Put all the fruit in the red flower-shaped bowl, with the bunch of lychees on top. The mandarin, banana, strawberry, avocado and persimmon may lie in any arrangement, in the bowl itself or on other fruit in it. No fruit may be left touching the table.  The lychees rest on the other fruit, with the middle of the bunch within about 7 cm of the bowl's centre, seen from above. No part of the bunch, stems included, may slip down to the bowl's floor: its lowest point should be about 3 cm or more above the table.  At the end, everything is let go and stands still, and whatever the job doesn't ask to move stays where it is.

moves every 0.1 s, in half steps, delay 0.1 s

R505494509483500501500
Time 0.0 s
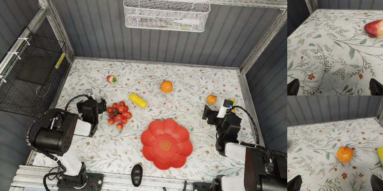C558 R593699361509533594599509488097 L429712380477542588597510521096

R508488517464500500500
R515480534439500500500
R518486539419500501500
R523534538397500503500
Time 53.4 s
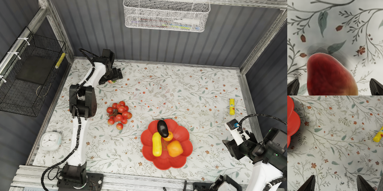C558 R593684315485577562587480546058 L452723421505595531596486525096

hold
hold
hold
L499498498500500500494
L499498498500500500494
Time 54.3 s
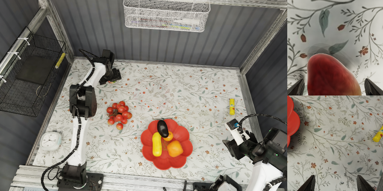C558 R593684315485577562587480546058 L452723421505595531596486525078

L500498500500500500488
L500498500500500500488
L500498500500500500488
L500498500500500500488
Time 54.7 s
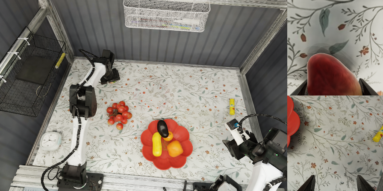C558 R593684315485577562587480546058 L452723421505595531596486525060

L500498500500500500488
L500498500500500500488
L500498500500500500488
L500498500500500500488
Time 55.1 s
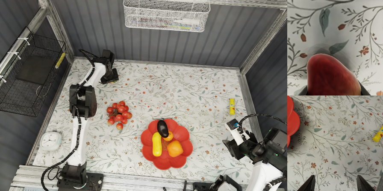C558 R593684315485577562587480546058 L452723421505595531596486525049

L500498500500500500494
L500498500500500500494
L502470499500500500494
L503444498500500500504
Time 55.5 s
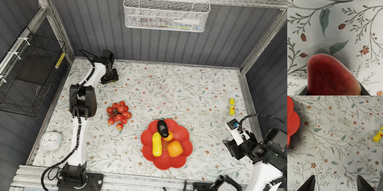C558 R593684315485577562587480546058 L452723421505595530596487525049

L523408468503504500500
L542392433500508500500
L565398389497512500500
L590384372504516499500
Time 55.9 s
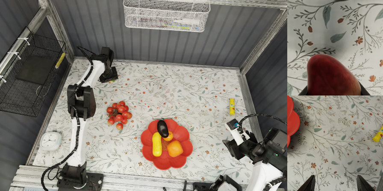C558 R593684315485577562587480546058 L453713413505596527596489524049

L605394365509518498500
L606412369510518497500
L600438372510514497500
L593454369509512495500
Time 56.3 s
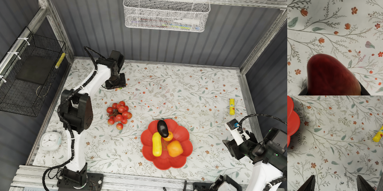C558 R593684315485577562587480546058 L470700389508596526599489511049

L593462367509512495500
L596460367511510494500
L596464367511510494500
L595468365509510495500
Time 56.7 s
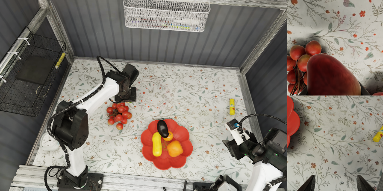C558 R593684315485577562587480546058 L485697365510596525599489500049

L591476363508508494500
L586482362506506495500
L582486360506506495500
L584488361506506495500
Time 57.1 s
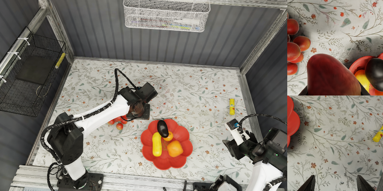C558 R593684315485577562587480546058 L501696342513596525599489488049

L580490359506504495500
L578494361503504495500
L577498359503504495500
L578502361505504496500
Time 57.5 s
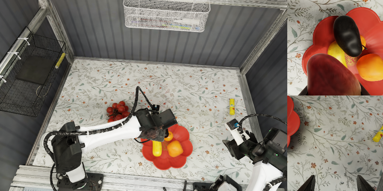C558 R593684315485577562587480546058 L516695318518595525597487478049

L570506383503500498500
L561508403503498498500
L531504449503494498500
L512498483504492499500
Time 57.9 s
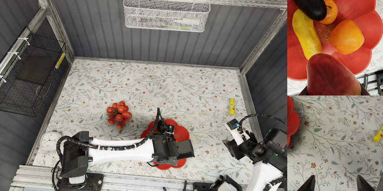C558 R593684315485577562587480546058 L527697299520595524595487472049

L500494500504492499500
L500492503503494500500
L500494500
L500496500
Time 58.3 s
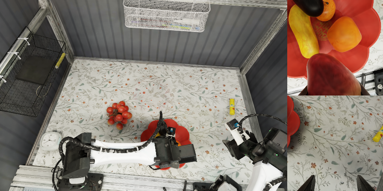C558 R593684315485577562587480546058 L527697299520595525596487474049

hold
hold
hold
hold
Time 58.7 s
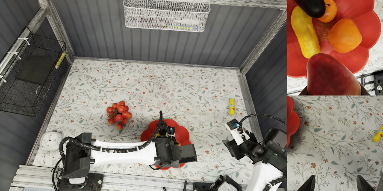C558 R593684315485577562587480546058 L527697299519595526596487476049

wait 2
L503526500502498499500
L504552502500494500500
L502580503500484500500
L501596502500476500500
L504586502500472497500
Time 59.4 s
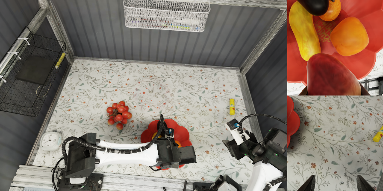C558 R593684315485577562587480546058 L526706300515595527598490482049

L507568502501474494500
L507548499501482492500
L504540499501490494500
L502528496500496497500
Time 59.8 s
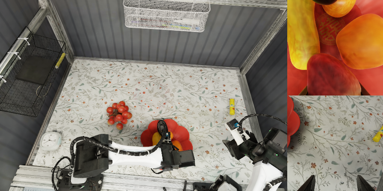C558 R593684315485577562587480546058 L527714301514595529599488492049

L502520496
L496514495500500500515
L493512495500500500515
L493512495500500500511
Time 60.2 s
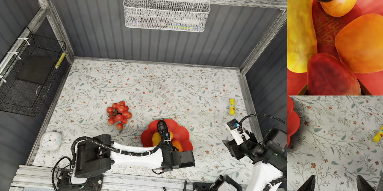C558 R593684315485577562587480546058 L528715301515594529599487493062

L492512496
L493510495
L498504497
hold
